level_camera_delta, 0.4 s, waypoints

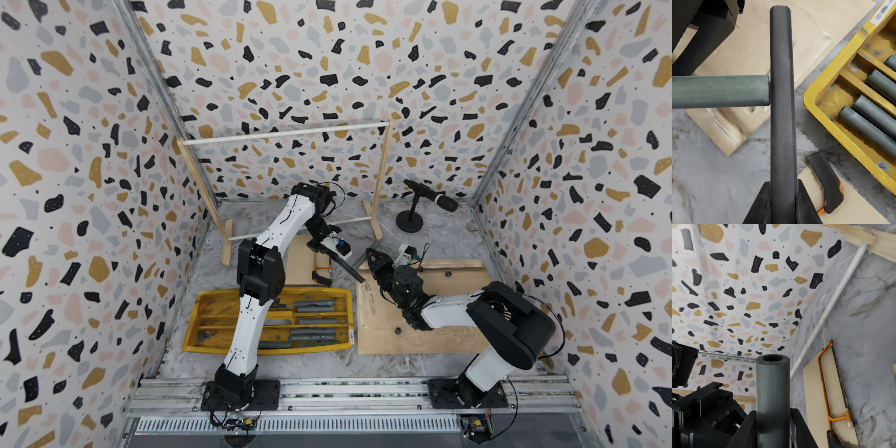R 119 729 487, -43 13 89, 30 95 0, 19. L 11 741 481, 45 84 -29, -71 14 -69, 14. Camera 894, 1 77 64, 100 -1 0

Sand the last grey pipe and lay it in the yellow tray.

R501500501500501500481 L537494483502508494486
